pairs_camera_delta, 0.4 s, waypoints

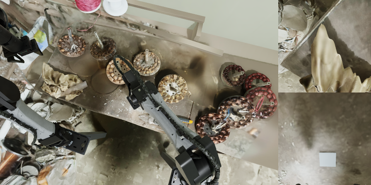R -3 32 727, -8 13 99, 84 -53 14, 50. L -480 -158 672, 1 27 96, 91 -40 10, 83. Camera 762, 1 -24 -97

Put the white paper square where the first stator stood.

R: position x=+11 y=-2 z=-63 rotation rx=+1.0 ry=-0.6 rz=+0.2 grip=-1 | L: grip=+1
